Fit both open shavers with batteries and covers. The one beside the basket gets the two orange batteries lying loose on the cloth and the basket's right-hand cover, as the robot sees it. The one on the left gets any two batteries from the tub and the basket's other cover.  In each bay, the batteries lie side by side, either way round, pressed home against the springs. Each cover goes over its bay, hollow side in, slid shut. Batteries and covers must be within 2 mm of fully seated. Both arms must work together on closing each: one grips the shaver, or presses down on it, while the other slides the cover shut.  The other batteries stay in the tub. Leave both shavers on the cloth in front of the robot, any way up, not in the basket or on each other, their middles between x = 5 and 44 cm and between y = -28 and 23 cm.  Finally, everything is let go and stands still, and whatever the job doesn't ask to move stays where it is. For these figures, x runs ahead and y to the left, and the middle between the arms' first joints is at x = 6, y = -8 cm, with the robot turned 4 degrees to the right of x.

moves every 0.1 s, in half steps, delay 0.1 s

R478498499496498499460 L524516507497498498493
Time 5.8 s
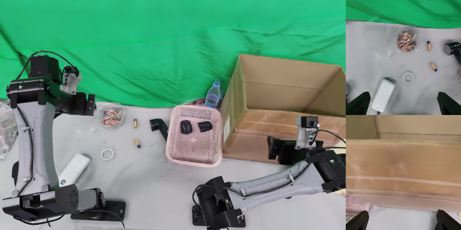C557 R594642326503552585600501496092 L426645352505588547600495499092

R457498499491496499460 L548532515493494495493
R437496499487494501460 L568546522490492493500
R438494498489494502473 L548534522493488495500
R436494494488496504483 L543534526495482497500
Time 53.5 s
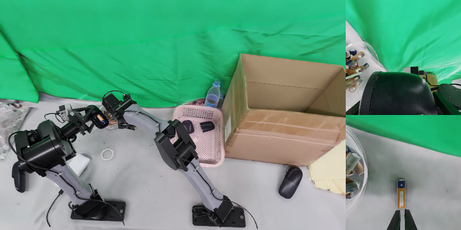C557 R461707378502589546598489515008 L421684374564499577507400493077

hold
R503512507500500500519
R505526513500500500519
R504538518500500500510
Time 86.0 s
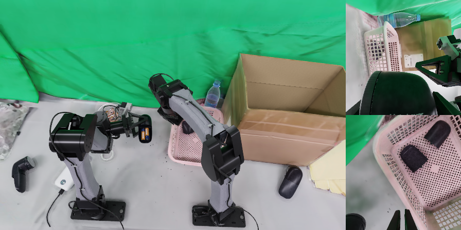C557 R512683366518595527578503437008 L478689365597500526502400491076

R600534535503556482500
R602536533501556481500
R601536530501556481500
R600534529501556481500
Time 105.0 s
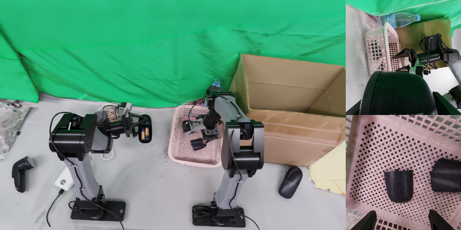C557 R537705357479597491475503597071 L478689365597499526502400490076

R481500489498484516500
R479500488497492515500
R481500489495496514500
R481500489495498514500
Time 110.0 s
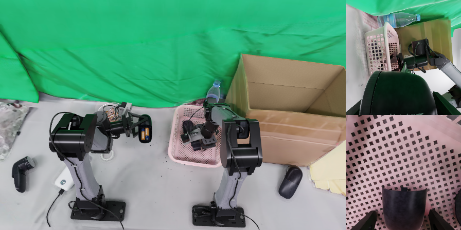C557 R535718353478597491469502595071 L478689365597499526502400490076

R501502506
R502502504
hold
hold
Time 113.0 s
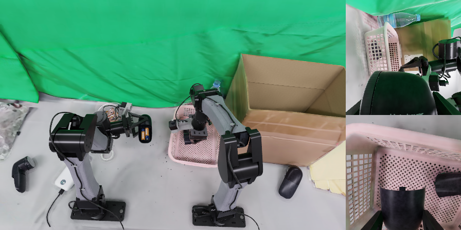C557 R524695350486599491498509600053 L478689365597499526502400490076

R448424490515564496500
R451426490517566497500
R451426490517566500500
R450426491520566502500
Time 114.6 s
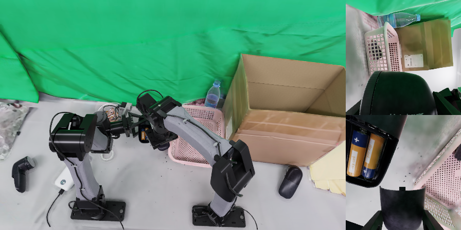C557 R494682339495599512590499544053 L478689365597499526502400490076

R434452517524562529500
R433454518522560531500
R434466520520544527500
R441476521518528523500
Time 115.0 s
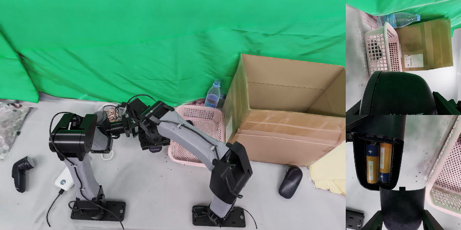C557 R488681337493598518598503519053 L478689365597499526502400490076

R448482522517516517500
R452480522517510517500
R459476520517506514500
R468478524517506514500
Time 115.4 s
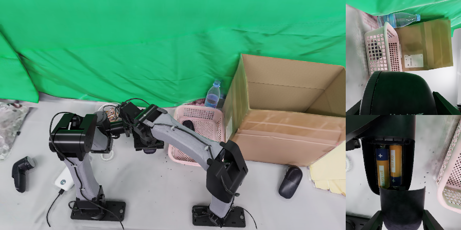C557 R484683337493598520599505512053 L478689365597499526502400490076

R474482526515506513500
R479486529515504513500
R483492527514504512500
R485494524512504511500
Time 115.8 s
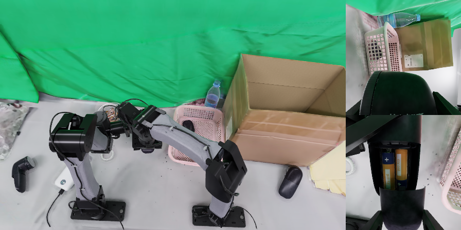C557 R482683337491597522599506511053 L478689365597499526502400490076

R487490522511502508500
R485486521511502508500
R486486520511502508500
R486486520511502508500
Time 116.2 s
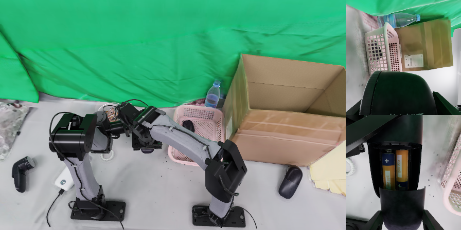C557 R482684338491597522599507511053 L478689365596499526502401490076

R486486520511502508500
R488488516510502507500
R492490511505502506500
R495490507504502505500
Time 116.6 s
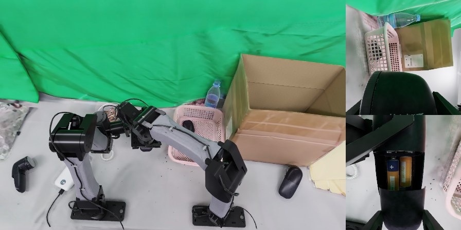C557 R480683339489596525599509510053 L478689365596499526502401490076

R499492502
R502494501
R503494500
R503494500
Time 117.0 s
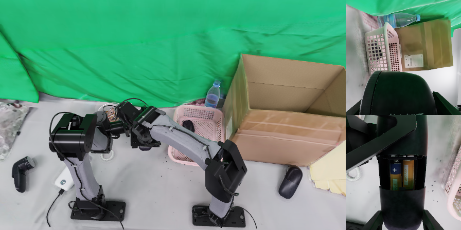C557 R480683340488596526599510510053 L478689365596499526502401490076

R503494500
R503494500
R503494500
R503494500
R501494498
R501494498
R501494498
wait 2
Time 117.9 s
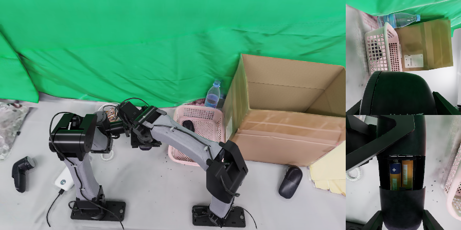C557 R480682340487596527599510510053 L478689365596499526502401490076

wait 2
R500504500
R499508502
R498510506500498500500
R497512508
R494508513
R491506516
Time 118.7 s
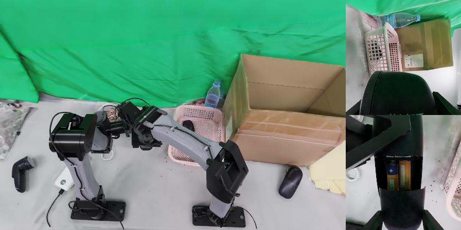C557 R481683341488596527599510509053 L478689365596499526502401490076

R490506517
R488506521
R485504524
R483504527502494501500
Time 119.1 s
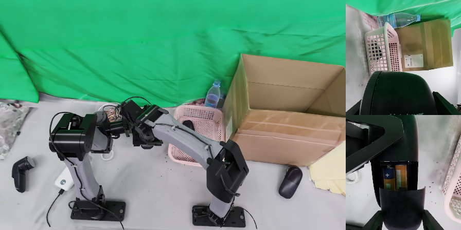C557 R482683342488596527599510508053 L478689365596499526502401490076

R479504529502494501500
R477504528500494500500
R476504527500492500500
R479504527500492500500
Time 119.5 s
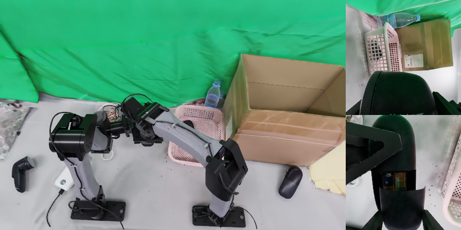C557 R482682345488595528599511507053 L478689365596499526502400490076

R483506524498492499500
R483506527
R485506531
R487504535
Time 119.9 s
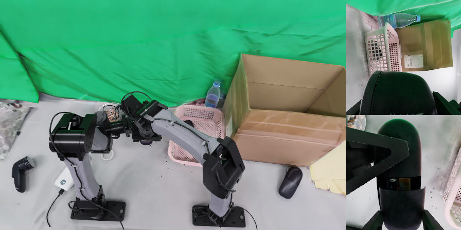C557 R480682346487595527599511509053 L478689365596500527502400491076

R491502533
R492502536
R492500539 L501502496
R491500540 L501502496
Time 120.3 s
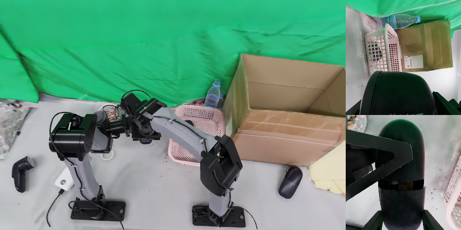C557 R479683347486596525599511510053 L478689365596499527502400491076

R492500539507500497500 L501502496
R496498537508502499500 L501502496
R495500531507500497500 L502502494
R494500533507500497500 L501502496
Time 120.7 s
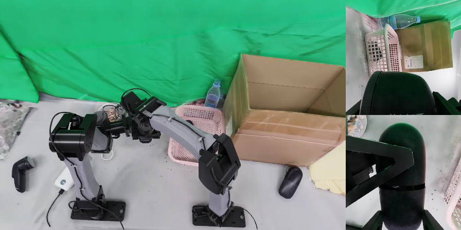C557 R479683348486596524599512510053 L478689365596499527502400491076

R495498531507500497500 L501500496
R495498531508500499500 L501500496
R496498527507500500500 L502502494
R496498519507502500500 L502500494
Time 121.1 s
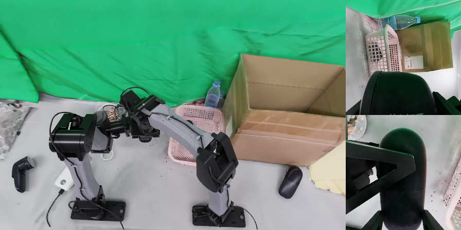C557 R479683350487596524599510511053 L478689366596499528502400491076

R497498518507502500500 L502500494
R497498518506502502500 L502500494
R498498516506504502500 L502500494
R498498516506504502500 L502500494
R498498516506504502500 L502500494
R498498516506502502500 L502500494
R500498514506502502500 L502500494
R498498513506502502500 L502500494
R498498513506504502500 L502500494
R500498514506504502500 L502500494
R500498514506502502500 L502500494
R498498513506502502500 L502502494
R497498508507502500518 L502502494
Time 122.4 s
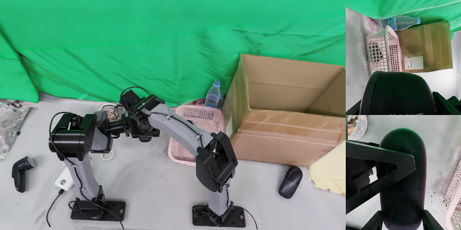C557 R479683350487596524599510512053 L477689366596499528502400491076

R496498499507502500518 L502500494
R497500483504500501511
R490504456496496502500
R493484448493496503500
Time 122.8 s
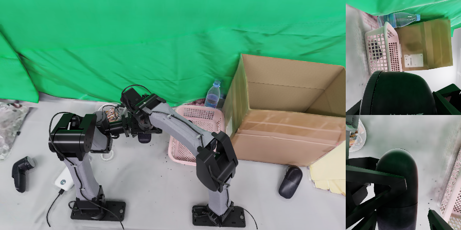C557 R480682354489594531599508510069 L478689365597499526502400490076

R495464442492496504500
R503446441489496505500
R513428440487496505500
R537448448486496510500 L501504506497488505490
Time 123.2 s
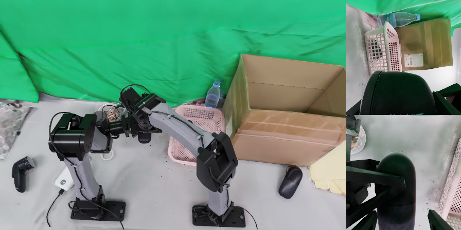C557 R480679355490594534599507509069 L478689365597499525502400490076

R561478455485496511500 L501506508492480511490
R576506456481494509500 L501506513488472514490
R571530452478488507500 L494504525486466520490
R556542452476480510500 L492516531483464524490
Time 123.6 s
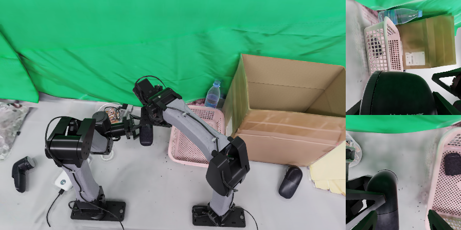C557 R492674360490591539600510501069 L480689362596503527506401490076

R551546453476478513500 L490528532479462529490
R523532443478476514500 L487530528481468523490
R518526444480476518500 L486530527480472528490
R520528448482476519500 L486528527482474532490
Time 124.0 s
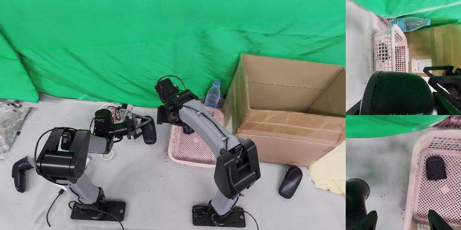C557 R505679365492592539600509499069 L480690363592514536517401496076

R532538452479476519500 L489518526484474536490
R517530448478478517500 L488504531493478527490
R509530450479476519500 L485504531494480530490
R509532450482476522500 L485508528491482533490
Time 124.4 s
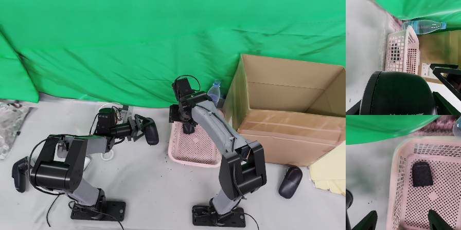C557 R516683369491591540599511498069 L480694363587528540529404504076

R519540452481476523500 L487502528492484539490
R508530447480478520500 L487492525498486530490
R499528453484476523500 L485496524497486532490
R495532455484474526500 L482502522494486535490
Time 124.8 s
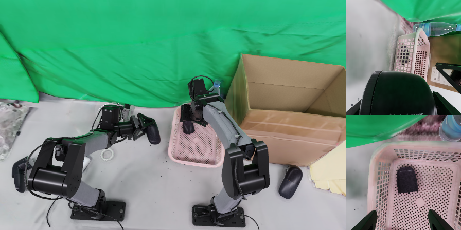C557 R527687372490591540599512496069 L481695364581541541542410508076

R504542456483474527500 L487498522495488538490
R509556460481478526500 L485494524496490547490
R498570462483476524500 L485496521494492553490
R468564452480472525500 L482496519497492542490
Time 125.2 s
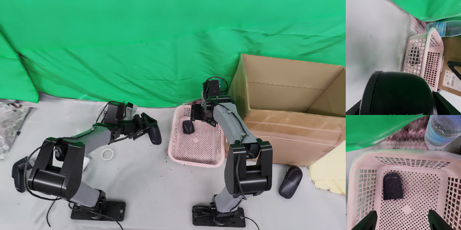C557 R538691376489590542599514496069 L482697365573556539556418511076

R459576451478472524500 L478502517495494545490
R456580454480474525500 L475512511491496550490
R452570451480476525500 L480512515489500556490
R445552446478478524500 L480514515489504561490
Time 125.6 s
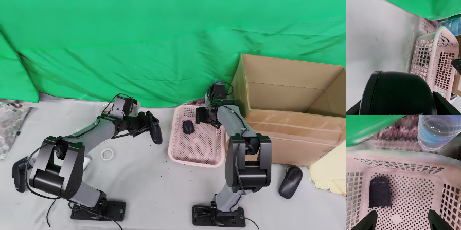C557 R543699377487590541599514498069 L483697366562569536571430510076

R435530444481478523500 L473522510488506562490
R431522441483478524500 L468524504486506564490
R432522440480478525500 L464524502488508565490
R432524437478478524500 L463520501488510565490
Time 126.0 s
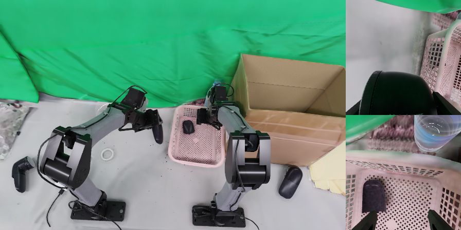C557 R544702378487590541599514499069 L484698368547583529586450505076

R440516443479482522500 L463516501488512565490
R447510450483486520500 L461514499488514565490
R459504461486490517500 L463522501490512559490
R473498473491494513500 L462532502490510552490
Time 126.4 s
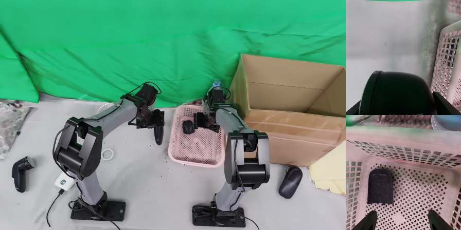C557 R539705373480592535598520504069 L486701369529593522596471496076

R482490487496496509500 L462542502491504540490
R489490495500498507500 L463542508495498531490
R496490499 L466534510498494523490
R499490504 L470524511502494518490
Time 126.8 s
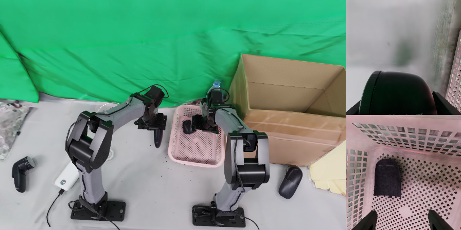C557 R536706370475592530597525505069 L485708369518597517598483492076

R502494504 L473522510503494517490
R502498504 L474524509501494516490
R502500504 L471530506500494517490
R504498505 L472528505498494516490
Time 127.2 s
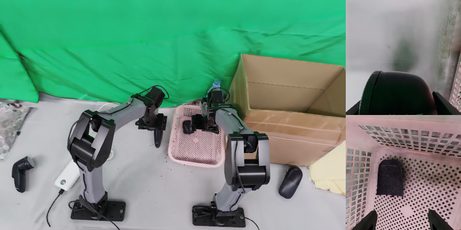C557 R536705370474591531597525506069 L485710370517597518598484491076

R502500504 L470528504498494516490
R502500504 L470526504501494516490
R502500504 L470526504501494516490
R502498504 L472520502501494516490
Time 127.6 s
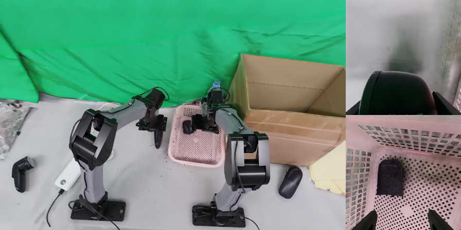C557 R536705370474591531597525506069 L485713370517597518598484491076

R503500502 L472514505501492516490
R503500502 L472510505501492516490
R502500504 L470510504498492516490
R502500504 L470510501498492516490
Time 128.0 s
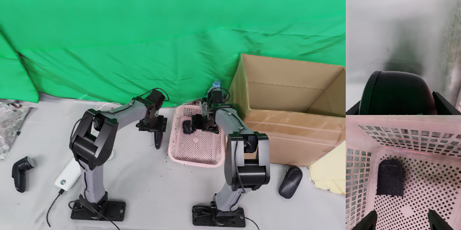C557 R536705370474591531597525506069 L485713370517597518598484491076

R502500504 L470512501498492516490
R502500504 L473508500500494514490
R502500504 L478504499499494512490
L482502497497496508490
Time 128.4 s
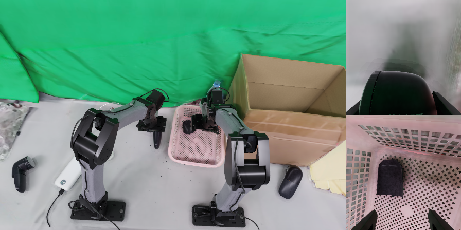C557 R536705370474591531597525506069 L484714371513597519599488492076

L488502496497496505490
L494500498
hold
hold
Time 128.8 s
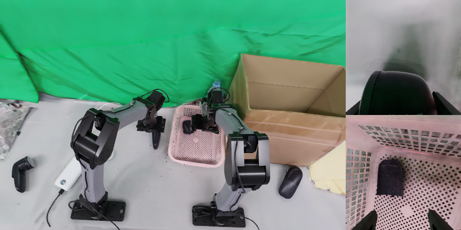C557 R536705370474591531597525506069 L482715371510598519599491493076

hold
hold
L502498501
L503498502
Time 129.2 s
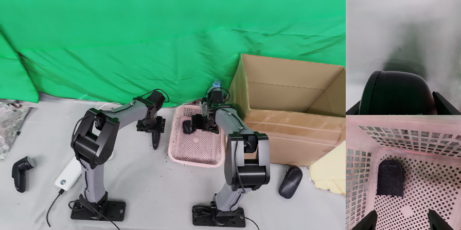C557 R536705370474591531597525506069 L482715370510598518599491493076

L503498502
L503496502
L503498502
R496506502500498500460 L503498502501500498517
R491510506500498500460 L503498502501500498517
R491516509500498500474 L502488501501500498515
